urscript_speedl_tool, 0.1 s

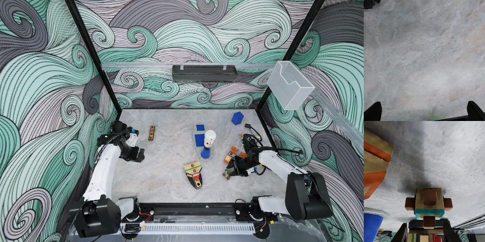R 275 818 333, -50 87 1, 1 2 -100, 39. L -247 700 365, 5 97 25, 99 0 -17, 98. Camera 869, 0 75 66, 100 0 0

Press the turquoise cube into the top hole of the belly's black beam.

speedl(in_tool([-0.001, 0.001, 0.005, 0.00, 0.00, 0.00]), a=5) # right
rq_move(158) # right
speedl(in_tool([0.000, 0.000, 0.000, 0.00, 0.00, 0.00]), a=5) # left
rq_move(0) # left
